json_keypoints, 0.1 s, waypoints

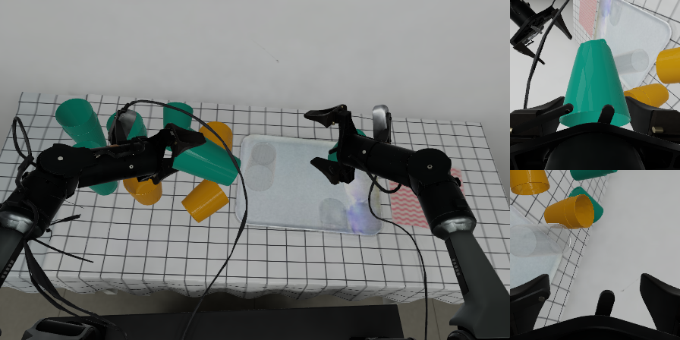R 374 -138 268, 55 65 -52, 47 28 84, 99. L 325 104 272, 49 -74 -46, -13 45 -88, 79. Camera 5 10 838, 45 -5 -89, 4 -100 8
{"right": {"points": [308.5, -216.5, 330.6, 346.5, -155.1, 217.7, 402.5, -121.9, 317.6]}, "left": {"points": [266.2, 193.7, 326.3, 317.9, 126.7, 228.0, 331.2, 81.9, 315.1]}}

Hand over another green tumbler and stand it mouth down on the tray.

{"right": {"points": [286.9, -183.9, 337.1, 324.6, -93.9, 245.0, 385.7, -93.9, 348.1]}, "left": {"points": [300.5, 181.4, 337.4, 353.3, 89.8, 273.7, 367.6, 78.2, 328.2]}}
